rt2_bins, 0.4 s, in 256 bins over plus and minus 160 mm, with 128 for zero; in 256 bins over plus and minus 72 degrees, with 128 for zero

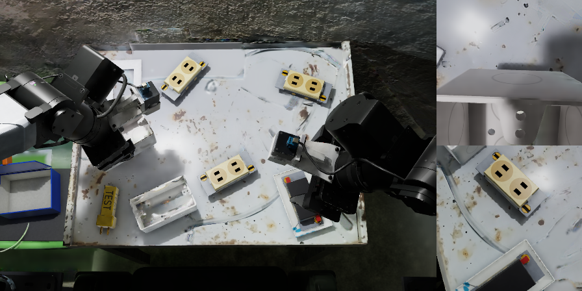R 182 -114 806, 16 51 -84, 96 -27 1, 80. L 262 194 732, 12 -20 -97, -84 -54 1, 61. Camera -1 -8 1504, 31 4 -95, 1 -100 -3

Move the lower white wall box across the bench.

0 128 128 128 128 128 128 39 128 126 113 128 128 128 99
